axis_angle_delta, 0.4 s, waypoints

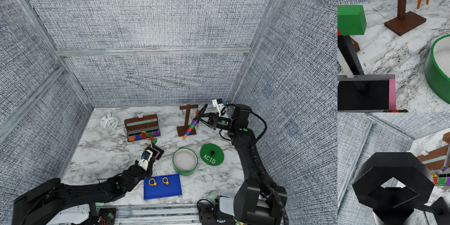R 359 -222 318, 45 88 -13, 36 -32 -88, 20. L 239 22 114, 77 -52 -37, -56 -83 0, 12. Camera -61 -66 846, 66 -1 -76, -3 -100 -1

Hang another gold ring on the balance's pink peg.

right position: 0.0 0.0 0.0; gripper: 0.0
left position: 1.7 -1.1 -0.3; rotation: -0.36 -0.93 0.02 1.1; gripper: 0.0
